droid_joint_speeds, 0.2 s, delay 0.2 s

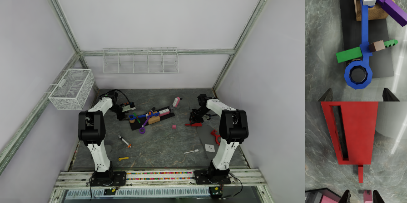R joints 1 112 80 -58 -18 89, 358 -249 58, 0 31 -95, -100 -3 0, 30. L joints 1 112 84 -53 28 74, 396 229 88, 13 -48 -87, -97 -26 0, 66. Camera -114 58 871, 64 -2 -77, -2 -100 1

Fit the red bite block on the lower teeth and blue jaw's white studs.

[0.01, 0.03, -0.07, 0.11, 0.00, 0.02, 0.68, 0.00, 0.00, 0.00, 0.00, 0.00, 0.00, 0.29]
